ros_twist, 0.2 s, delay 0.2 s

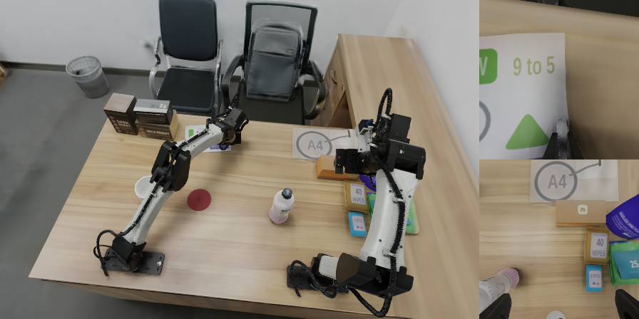R 272 -351 305, 48 0 -88, 2 -100 1, 94. L 544 40 16, 52 0 -86, 11 -99 6, 8. Camera -152 -39 942, 54 2 -84, 9 -100 3

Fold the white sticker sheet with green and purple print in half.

right_twist: {linear: {x: 0.000, y: 0.000, z: 0.000}, angular: {x: 0.00, y: 0.00, z: 0.00}}
right_gripper: {position: 0.094}
left_twist: {linear: {x: -0.019, y: -0.100, z: 0.026}, angular: {x: -0.47, y: -0.04, z: 0.03}}
left_gripper: {position: 0.000}
